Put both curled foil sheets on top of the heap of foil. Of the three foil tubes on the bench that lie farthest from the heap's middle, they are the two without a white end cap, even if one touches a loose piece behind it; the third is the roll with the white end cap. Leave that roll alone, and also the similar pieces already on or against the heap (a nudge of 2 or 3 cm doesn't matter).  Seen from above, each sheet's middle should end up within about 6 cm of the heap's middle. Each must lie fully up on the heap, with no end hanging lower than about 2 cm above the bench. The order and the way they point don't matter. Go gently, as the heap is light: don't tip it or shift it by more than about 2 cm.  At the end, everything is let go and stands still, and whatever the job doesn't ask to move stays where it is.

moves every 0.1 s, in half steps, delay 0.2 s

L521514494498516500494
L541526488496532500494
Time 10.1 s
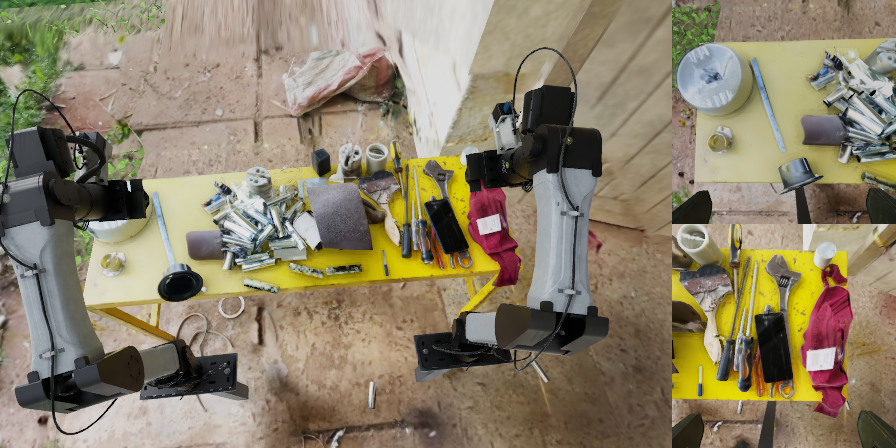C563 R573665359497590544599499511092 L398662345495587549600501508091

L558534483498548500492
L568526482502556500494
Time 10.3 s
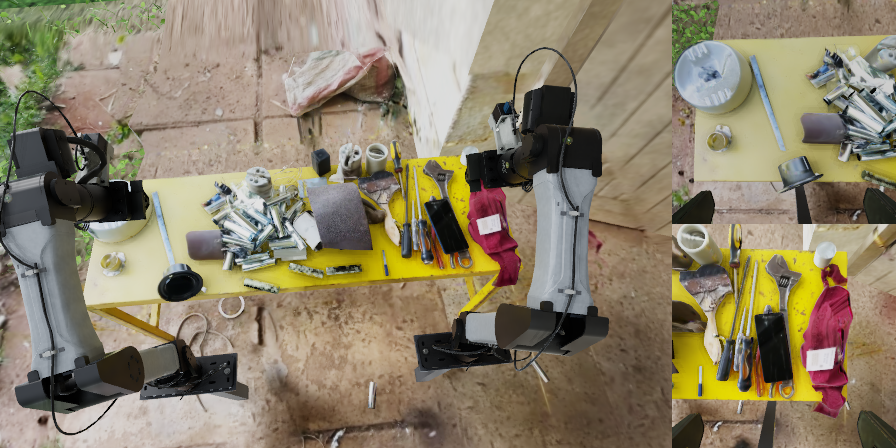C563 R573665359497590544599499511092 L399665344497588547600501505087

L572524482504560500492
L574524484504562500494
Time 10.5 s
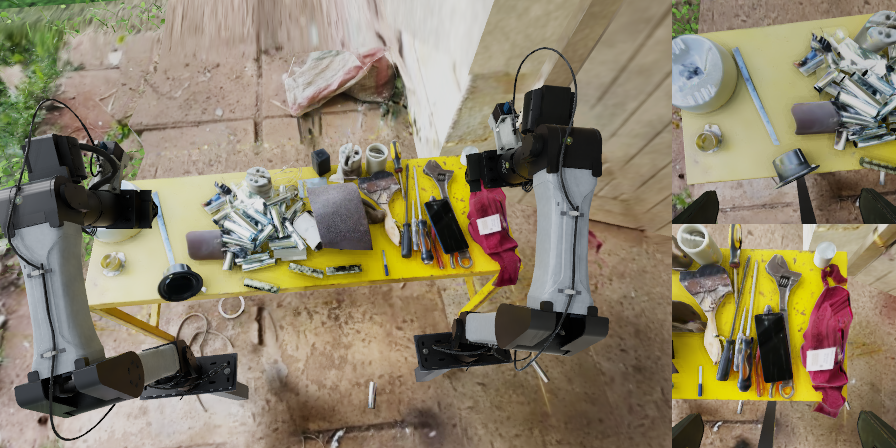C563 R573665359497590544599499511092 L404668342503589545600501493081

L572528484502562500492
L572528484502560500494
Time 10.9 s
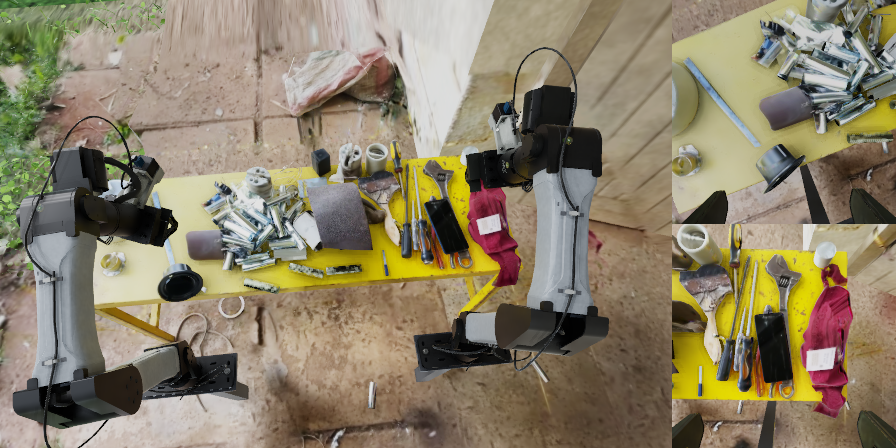C563 R573665359497590544599499511092 L415676339517591539592500461069

L570528480504560498492
L570530482504560500494
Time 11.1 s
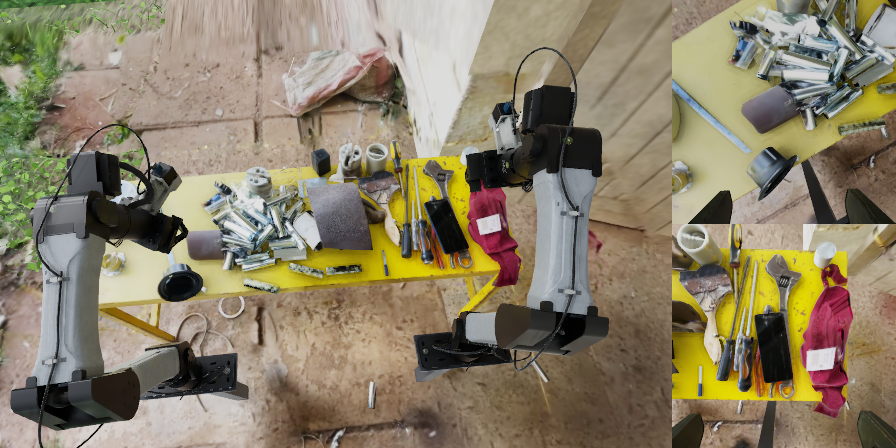C563 R573665359497590544599499511092 L419678338521591536587499451066

L568532480504560500492
L566530480504560500494
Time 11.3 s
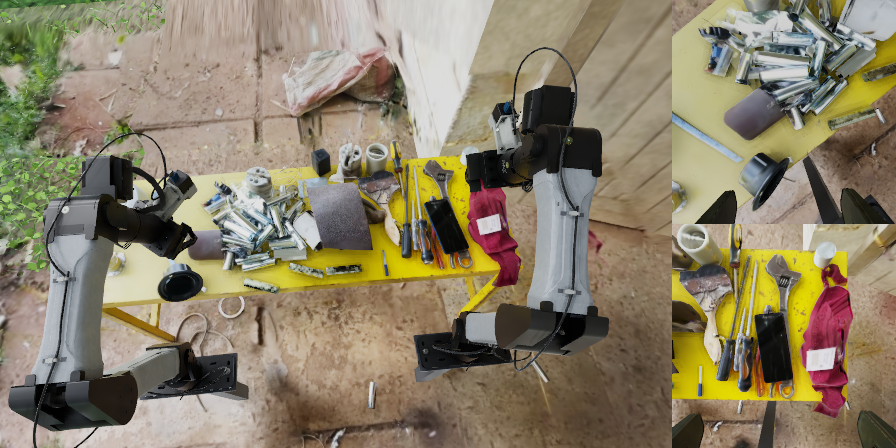C563 R573665359497590544599499511092 L425682336526592530577499436059

L564532482504558498492
L564536482504558498494
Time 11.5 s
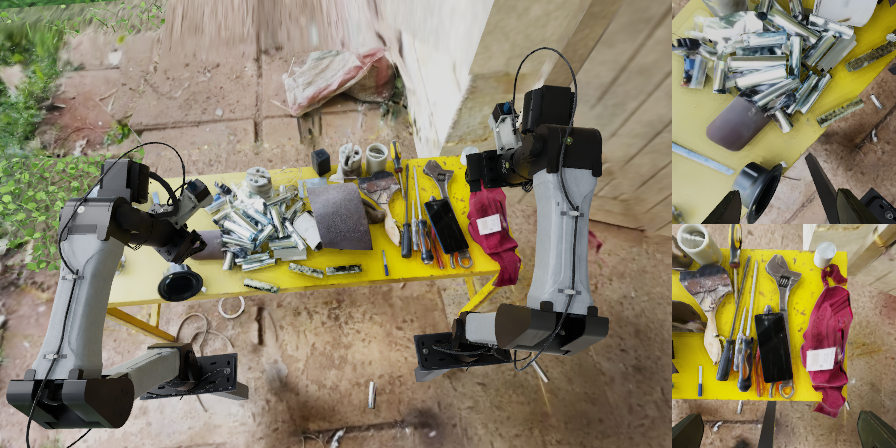C563 R573665359497590544599499511092 L430686334529592526567499426053

L560540481502558498492
L560544481500560500494
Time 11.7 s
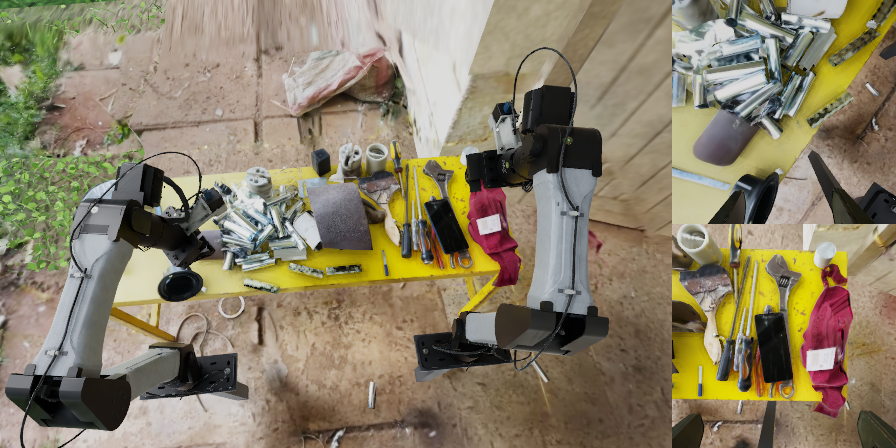C563 R573665359497590544599499511092 L434689333532592521556500417048

L558548483500560500493
L556552483500560500495
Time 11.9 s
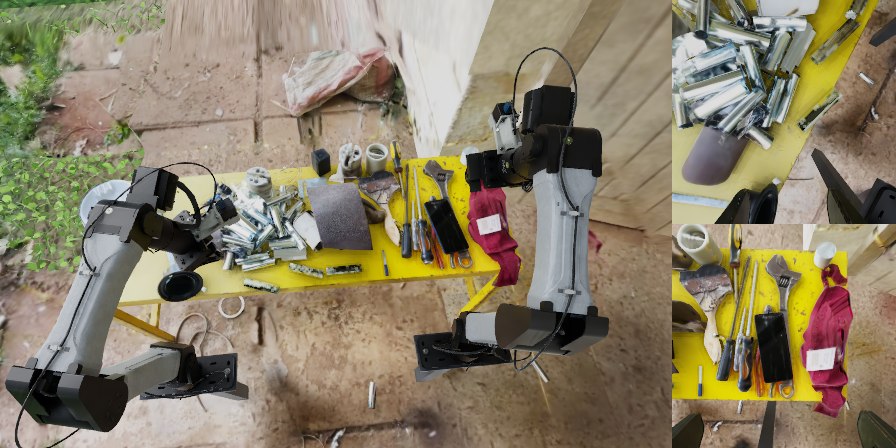C563 R573665359497590544599499511092 L438692332534593517547499412044

L552554483500558500500
L550554482500558500500
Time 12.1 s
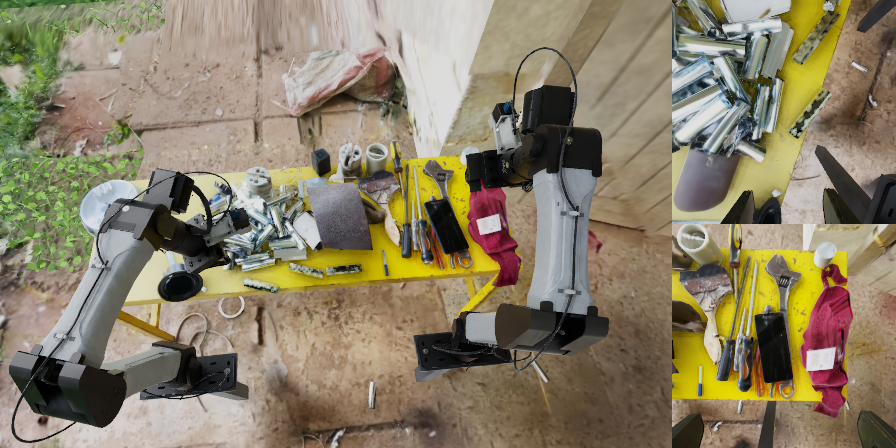C563 R573665359497590544599499511092 L442698330535593510530499405040

L546556482500558500500
L542558484500560498500
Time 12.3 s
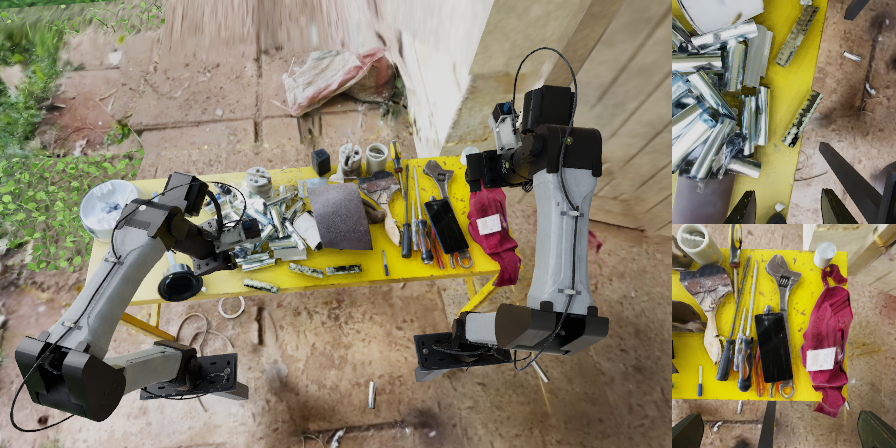C563 R573665359497590544599499511092 L445701329534594506520499402040

L535558485500556498500
L529552487500550498500
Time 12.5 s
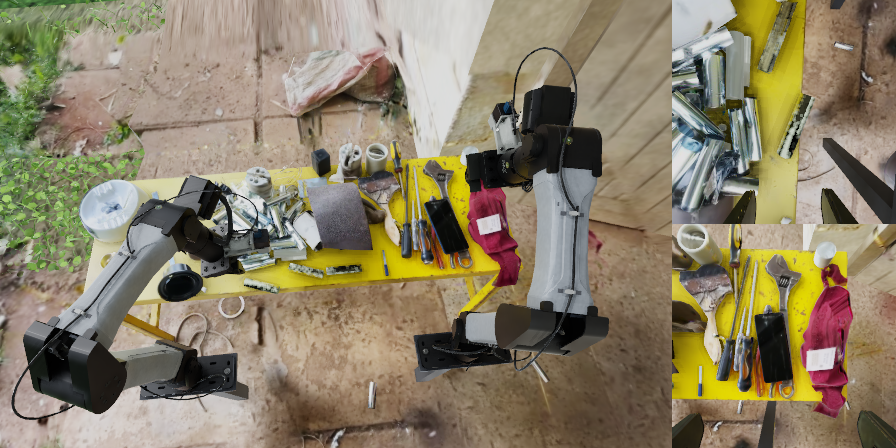C563 R573665359497590544599499511092 L448708328533594499503498400040

L523542488502544498500
L519524490502532496500
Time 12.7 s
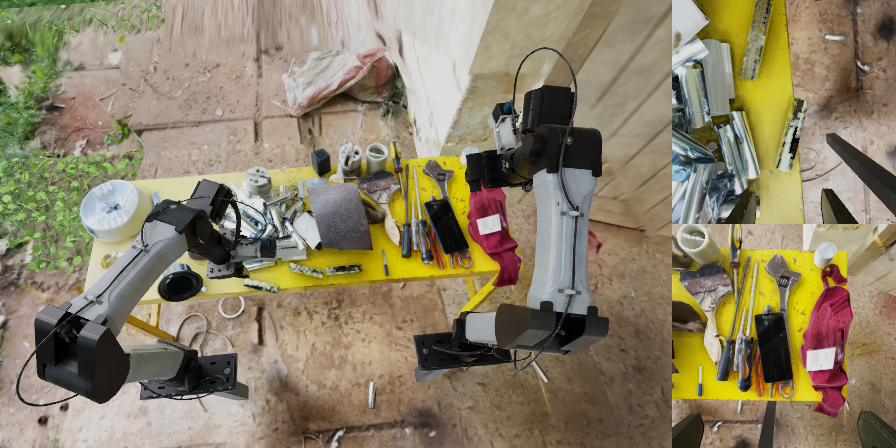C563 R573665359497590544599499511092 L449711328533594496494498400040

L515520491500524496500
L512520495500520496500
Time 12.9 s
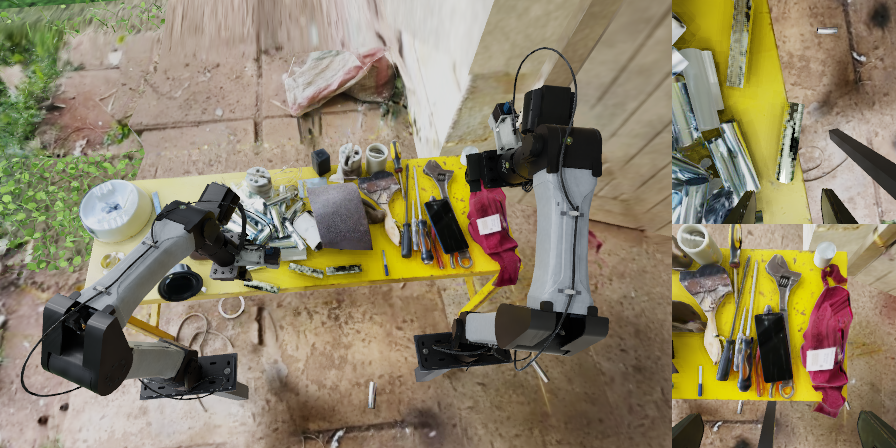C563 R573665359497590544599499511092 L450714327532595493486498401040

L510524495500518496500
L511522493500516496500
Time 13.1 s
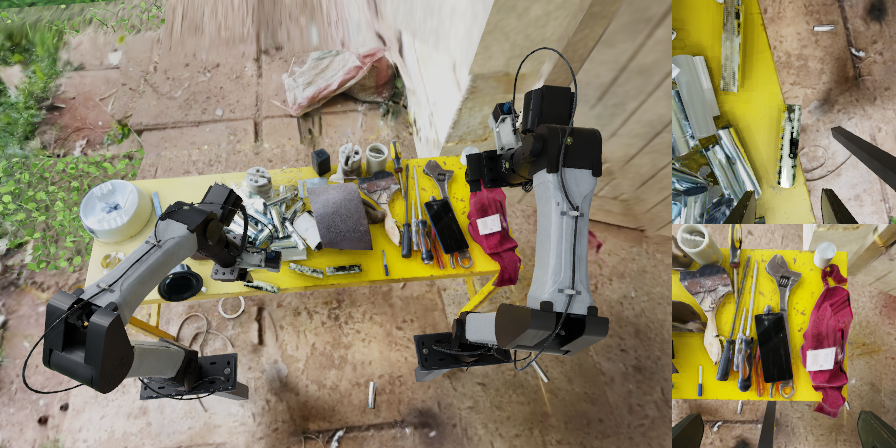C563 R573665359497590544599499511092 L450716327531595492481498402040

L511518493500514496500
L513518493498514496500
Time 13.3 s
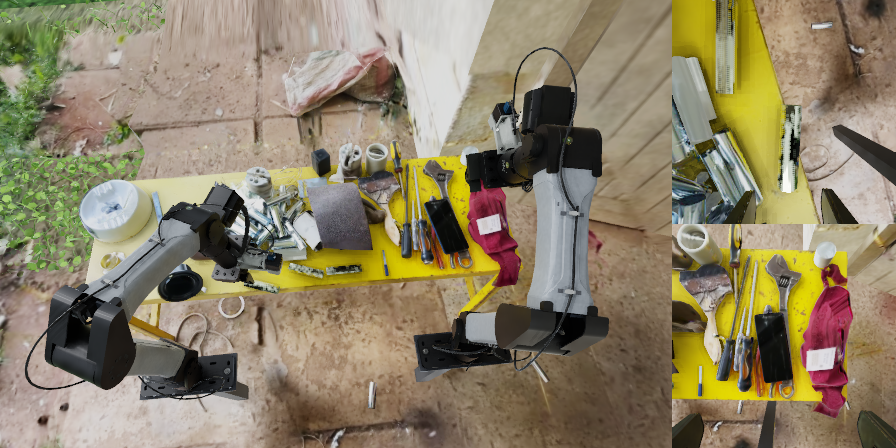C563 R573665359497590544599499511092 L451717327531595492479499402040

L513520493498514496500
L511516493498512496500
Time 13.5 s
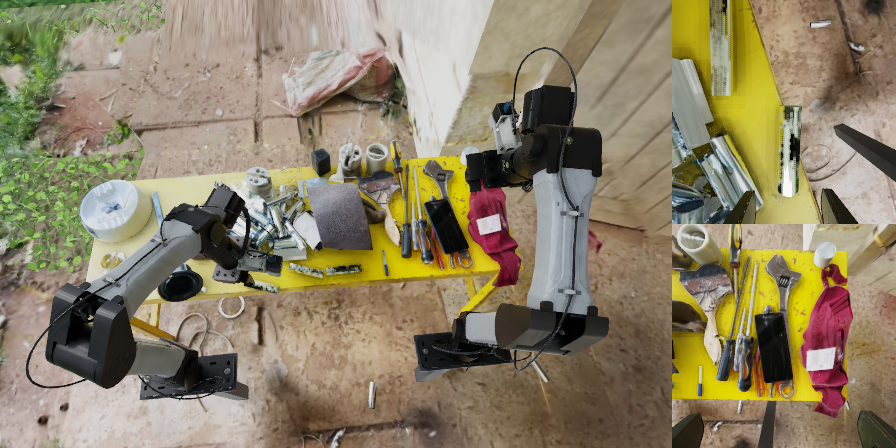C563 R573665359497590544599499511092 L451718327531595491477499403040

L511508493498510496500
L510502495500508496500
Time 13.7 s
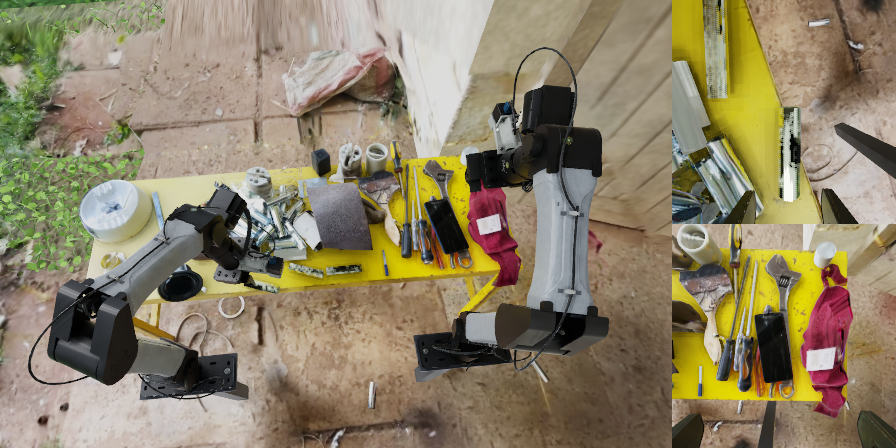C563 R573665359497590544599499511092 L451720327531595490475498403040

L510502495500506496500
L510502495500506496500
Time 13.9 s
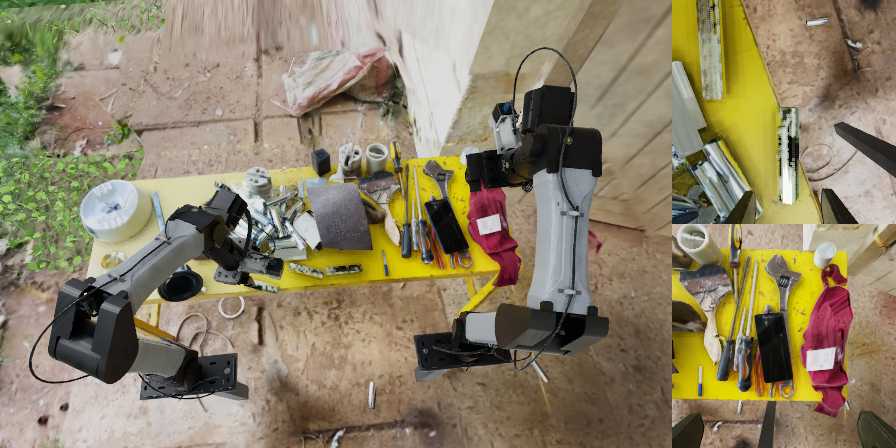C563 R573665359497590544599499511092 L451720327530595490474498403040

L510502495498506496500
L508500497
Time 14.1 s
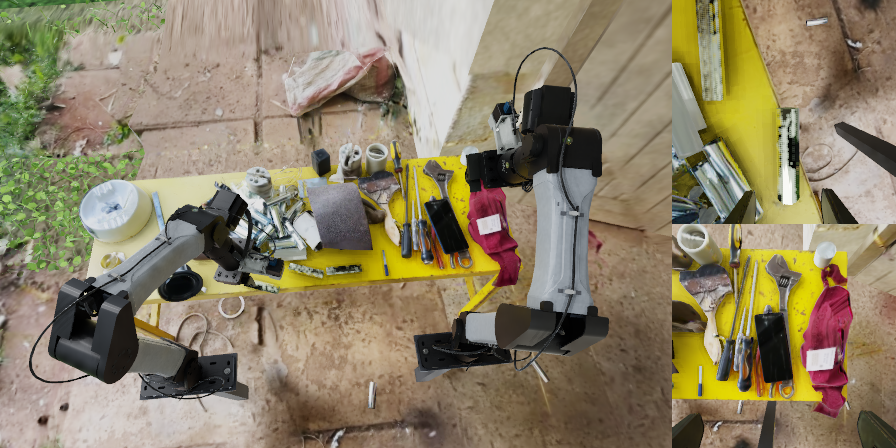C563 R573665359497590544599499511092 L451720327531595490474498403040

L506500499
L504498498
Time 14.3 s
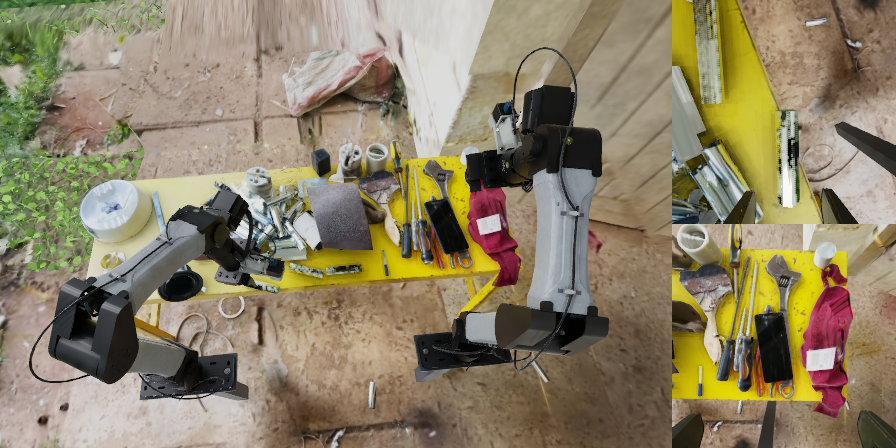C563 R573665359497590544599499511092 L451721326531595489473498404040

hold
hold
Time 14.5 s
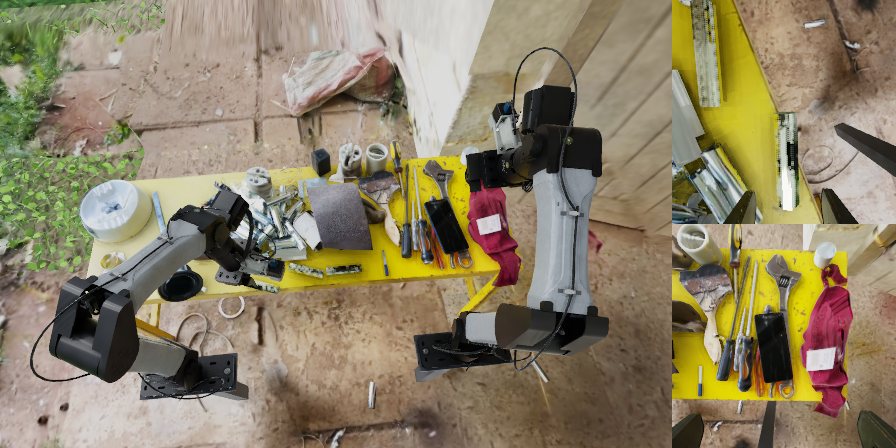C563 R573665359497590544599499511092 L452721326532594489472498404040

hold
hold
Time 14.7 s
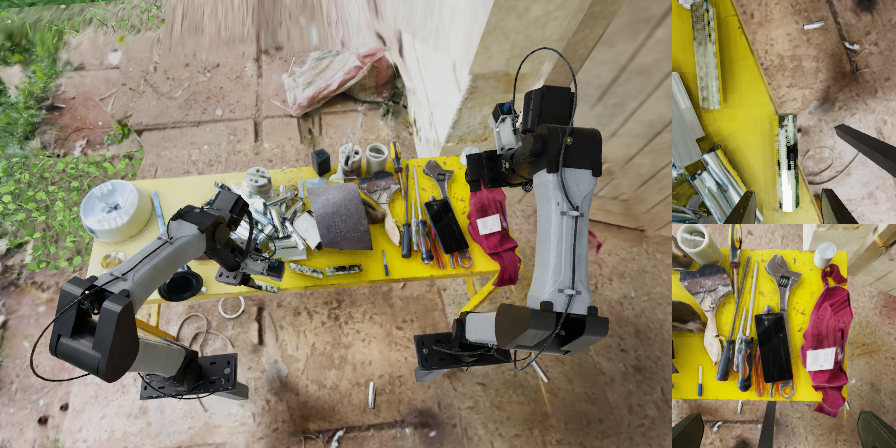C563 R573665359497590544599499511092 L452721326532594489472498404040

L500518502500498500500
L500536504
L496558498498496502500
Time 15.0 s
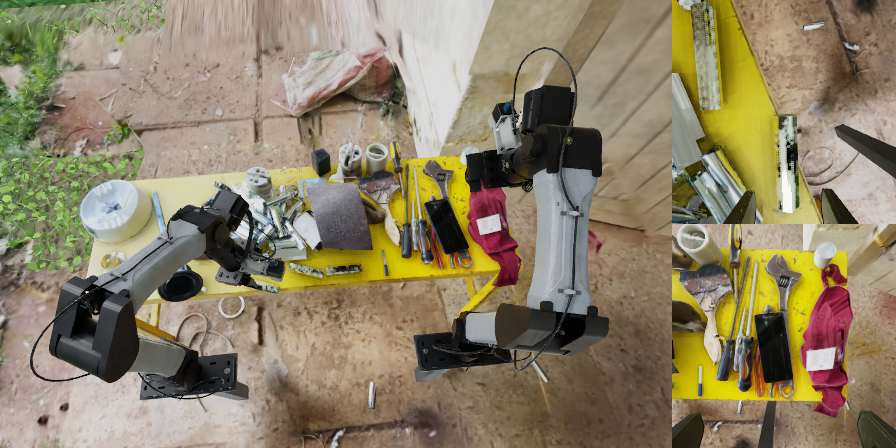C563 R573665359497590544599499511092 L452722327533594490472500404040

L493568493496494502500
L493562491496494502500
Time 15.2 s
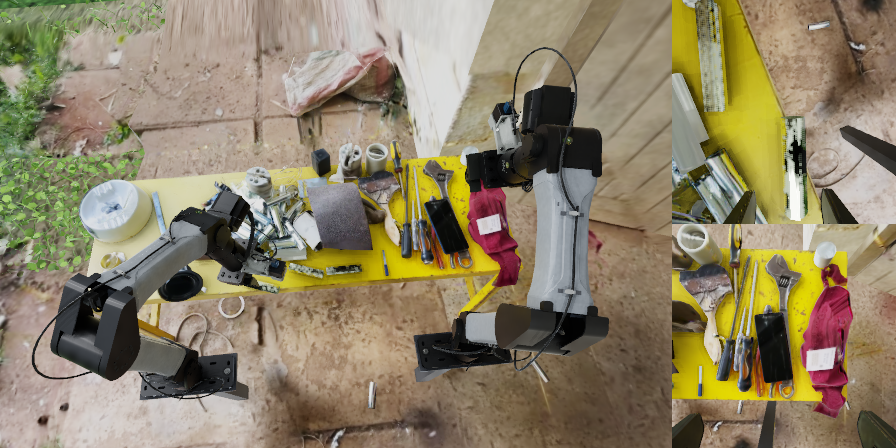C563 R573665359497590544599499511092 L453727327533594491472501404040

L493554491496494504500
L495538493496496502500
